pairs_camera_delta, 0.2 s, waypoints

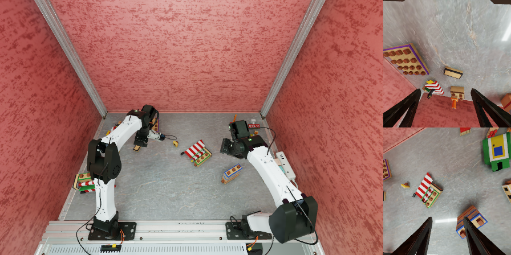R 177 109 827, -12 20 97, 95 31 6, 57. L -273 60 964, -24 41 88, -14 88 -45, 92. Camera 893, 1 -63 -77

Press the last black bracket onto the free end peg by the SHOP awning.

R: position x=-5 y=-6 z=-7 rotation rx=+1.8 ry=-1.2 rz=+1.0 grip=+1 | L: position x=-21 y=+16 z=+13 rotation rx=-8.6 ry=+0.5 rz=+10.2 grip=+1
